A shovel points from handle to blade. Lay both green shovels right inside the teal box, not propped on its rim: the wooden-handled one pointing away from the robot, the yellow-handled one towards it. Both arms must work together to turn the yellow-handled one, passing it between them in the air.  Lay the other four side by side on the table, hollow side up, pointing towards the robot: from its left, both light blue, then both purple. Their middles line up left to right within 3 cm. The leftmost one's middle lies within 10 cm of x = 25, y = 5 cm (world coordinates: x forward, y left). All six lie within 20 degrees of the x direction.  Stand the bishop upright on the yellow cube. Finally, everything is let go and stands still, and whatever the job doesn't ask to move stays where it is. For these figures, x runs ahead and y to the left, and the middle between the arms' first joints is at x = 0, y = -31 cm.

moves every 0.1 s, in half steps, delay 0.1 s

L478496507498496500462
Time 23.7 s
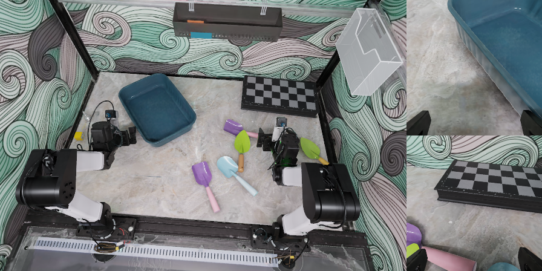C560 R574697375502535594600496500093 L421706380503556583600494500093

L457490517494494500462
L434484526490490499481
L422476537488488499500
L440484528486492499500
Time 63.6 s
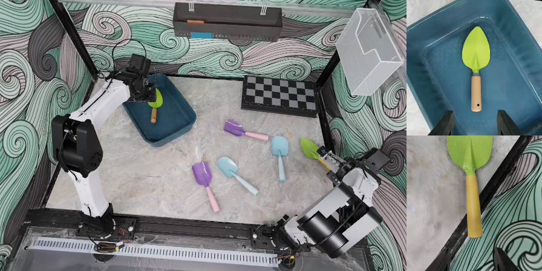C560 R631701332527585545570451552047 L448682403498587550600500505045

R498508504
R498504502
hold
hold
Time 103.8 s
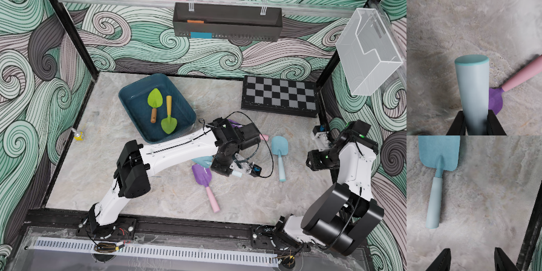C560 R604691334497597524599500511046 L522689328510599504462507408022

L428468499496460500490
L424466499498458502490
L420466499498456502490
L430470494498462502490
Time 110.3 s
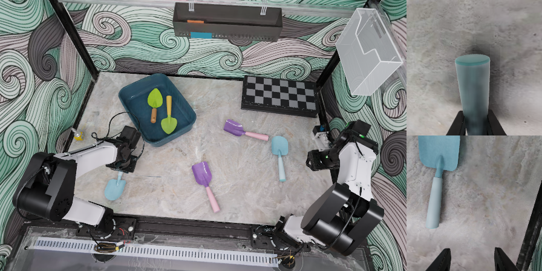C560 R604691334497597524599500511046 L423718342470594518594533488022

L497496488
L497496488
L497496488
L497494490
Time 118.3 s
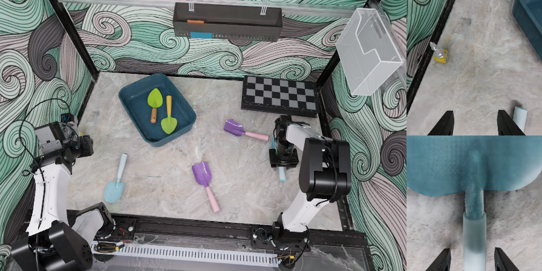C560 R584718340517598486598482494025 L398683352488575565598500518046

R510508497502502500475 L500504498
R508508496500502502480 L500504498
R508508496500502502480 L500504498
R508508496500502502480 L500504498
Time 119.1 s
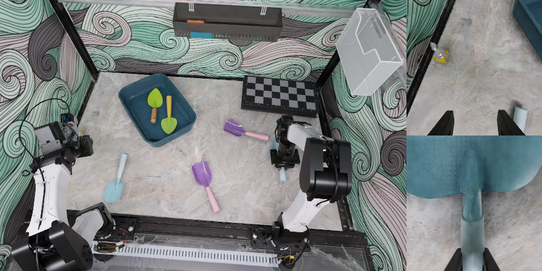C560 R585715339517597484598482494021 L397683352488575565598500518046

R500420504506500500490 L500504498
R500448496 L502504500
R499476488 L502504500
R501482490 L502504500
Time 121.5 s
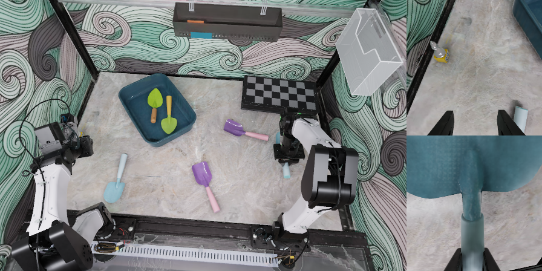C560 R585706339517597485598482494021 L397684351488575565598500518046

R502494504
R502494504
R500494504
R504470496502494502490
R507446488502486504490
R513410477501472508490
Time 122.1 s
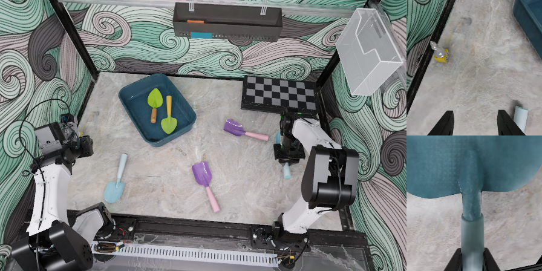C560 R585704339517598486598483496021 L397684351488575565598500518046

R514388467499462510490
R497384458495452512490
R477390449491446515490
R445420453487444517490
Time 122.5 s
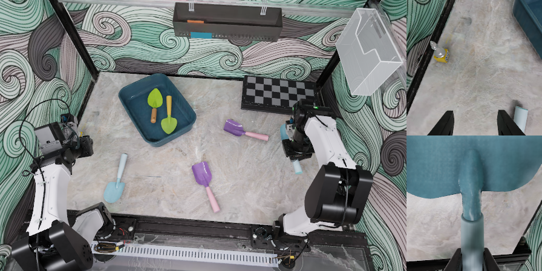C560 R587685336516598492598485514021 L397684351488575565598500518046

R424446463487446517490
R424472473489456515490
R421488481491460515490
R417492489495460512490
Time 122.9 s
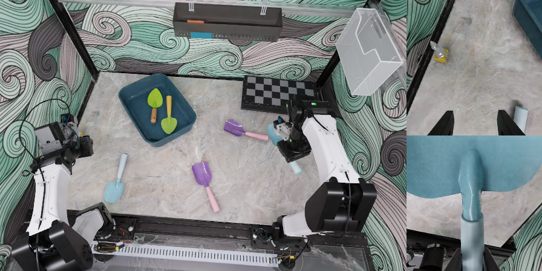C560 R577678331513599491592492539021 L397684351488575565598500518046

R428494497499466512490
R422494501501464514490
R418494501501462514490
R430494502501468512490
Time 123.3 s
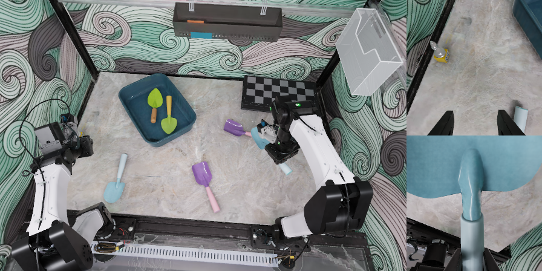C560 R566678331512599492582495557021 L397684351488575565598500518046

R424496501501464512490
R420500503499462512490
R434502502499468510490
R426504505497464512490
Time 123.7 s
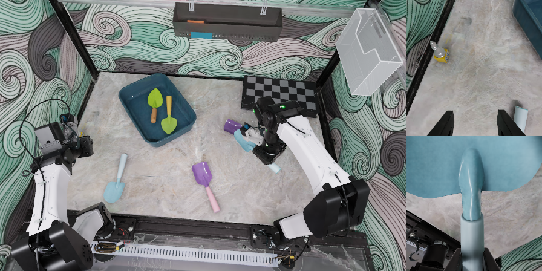C560 R555677330509599495569497572021 L397684351488575565598500518046

R420506507499460512490
R404506508499452514490
R394506507499448516490
R396506509501448516490
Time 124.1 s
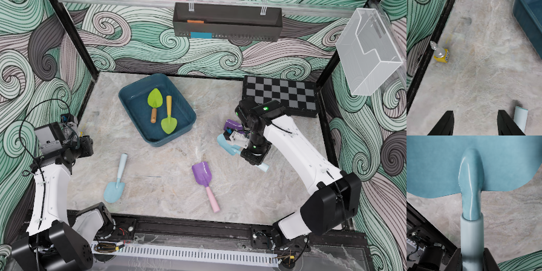C560 R544677330507600496551500586021 L397684351488575565598500518046

R396506509501448516490
R398506508501446516490
R396506509503446514490
R396506507503446514490
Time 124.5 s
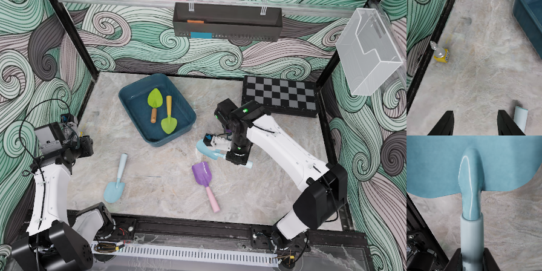C560 R530677331503600499526500597021 L397684351488575565598500518046

R396506505503444514490
R396508505503444514490
R396508505503444514490
R394508503503444512490
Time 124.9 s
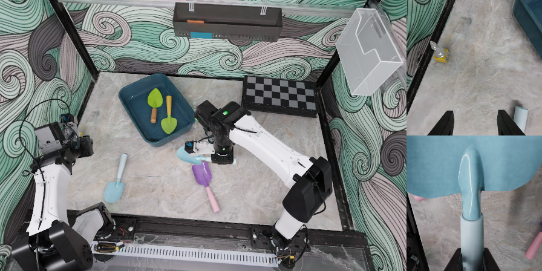C560 R516677332499600502498498600021 L397684351488575565598500518046

R394508503503444512490
R394508501503444512490
R394510501505442512490
R394510499505442510490
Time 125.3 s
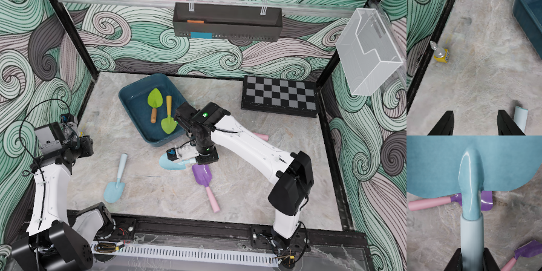C560 R501677332495600505470494595021 L397684351488575565598500518046

R394510499505442510490
R394512497504442508490
R395514495504442506490
R427514493500458504490
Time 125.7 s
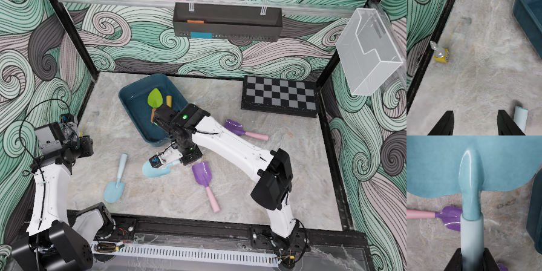C560 R485677333489599508445487583021 L397684351488575565598500518046

R429516490502458504490
R425516491502456502490
R431514492502464504490
R423524491504462504490
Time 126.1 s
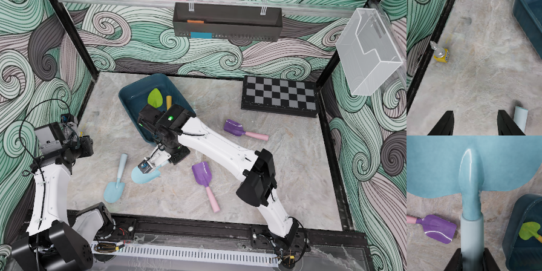C560 R474676334484598510430482569021 L397684351488575565598500518046

R425532491506458502490
R434526498504466504490
R432542500506462504490
R432554504508460501490
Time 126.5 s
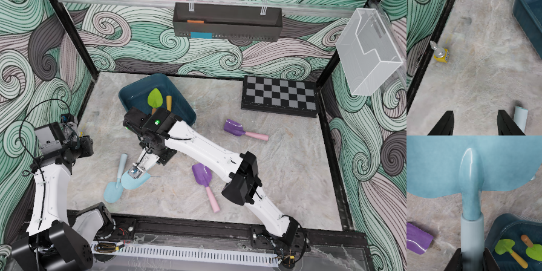C560 R465678334481598511420478556021 L397684351488575565598500518046

R436550504506464504490
R435566510508462503490
R439576514508460501490
R441574516510462503490
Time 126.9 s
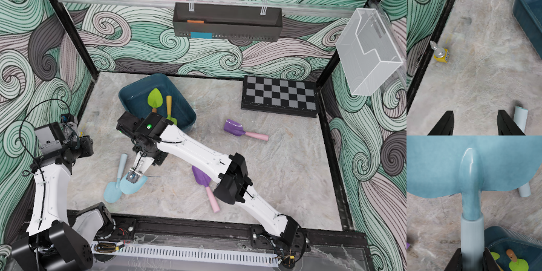C560 R458685336479597512411477540021 L397684351488575565598500518046

R441586520510462503490
R445590519510462501490
R445598521510460501490
R451608519508462499490
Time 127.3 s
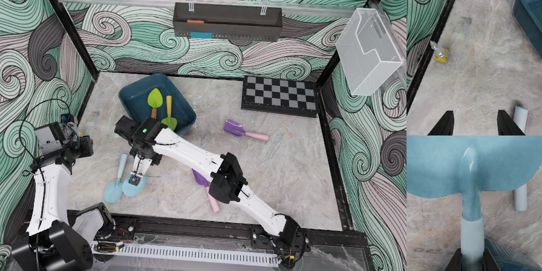C560 R452696339477597513406475523021 L397684351488575565598500518046

R457604515506468498490
R465592512504474498490
R471578510502478500490
R476562505502484502490
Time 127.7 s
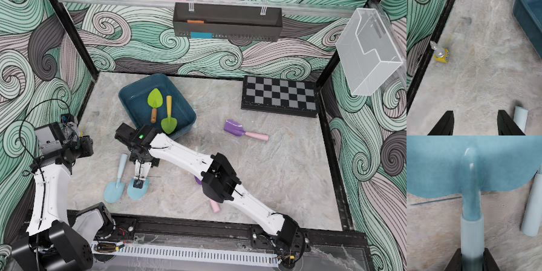C560 R448709341479597512403478509021 L397684351488575565598500518046

R480548503500490504490
R484548499498494502490
R486544499
R488544497
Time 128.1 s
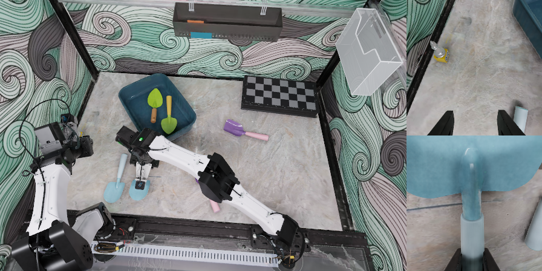C560 R447711342477596513403476505021 L397684351488575565598500518046

R492552495
R494548492
R492540495
R492532497
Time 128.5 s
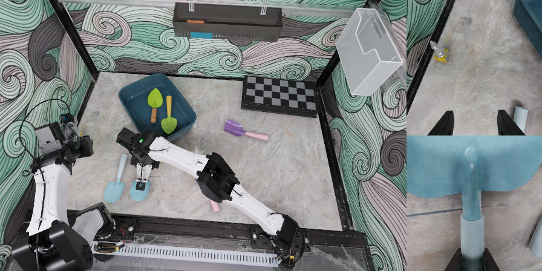C560 R446714343477597513403476505021 L397684351488575565598500518046

R494536494
R496536494
R494532494
R492530495
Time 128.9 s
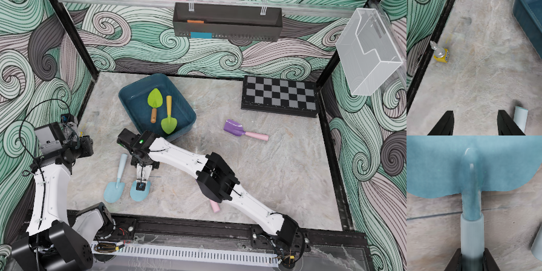C560 R446716343477597513403477505021 L397684351488575565598500518046

R494530492
R496530492
R496530492
R494524494
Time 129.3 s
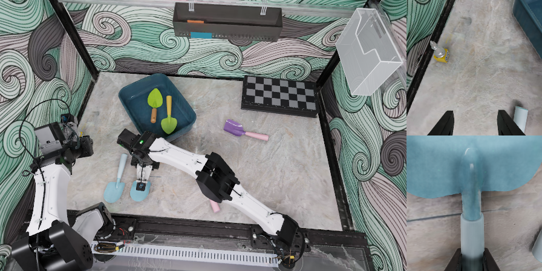C560 R447717343478597513403477505021 L397684351488575565598500518046

R494522494
R494522494
R494522494
R494522494
R494522494
R496522494
R498524492
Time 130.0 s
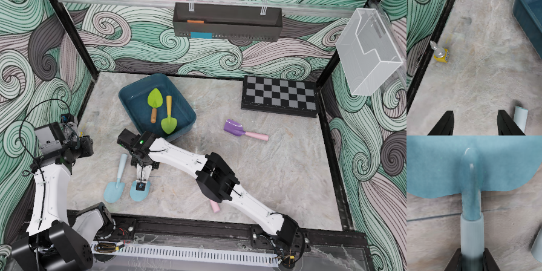C560 R446717343476596513403475505021 L397684351488575565598500518046

R499522492
R500518494
R500516494
R500514494
